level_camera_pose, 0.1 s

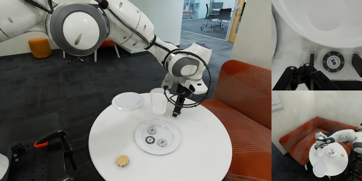R 180 500 624, -21 97 8, 38 1 92, 71. Camera 509, -2 51 86, 100 5 0
R545625406479597508538501592071

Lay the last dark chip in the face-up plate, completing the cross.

R545624406479597508538501592070
